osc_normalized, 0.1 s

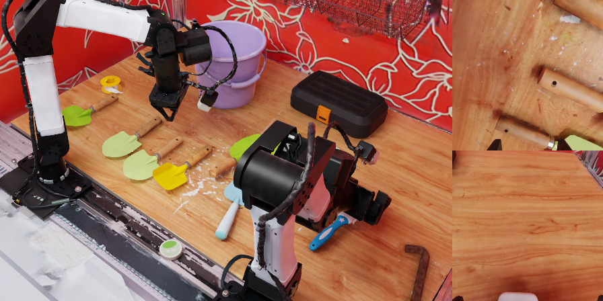R 351 -318 69, 88 -19 -44, -15 -98 13, 92. L 270 171 101, 16 12 -98, -91 -38 -19, 40. Camera -440 -563 856, 59 47 -66, 63 -78 1

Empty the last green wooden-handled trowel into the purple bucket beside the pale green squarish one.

[0.000, 0.000, 0.000, 0.000, 0.000, 0.000, -1.00, 0.003, -0.081, 0.008, 0.017, -0.009, -0.075, 0.13]
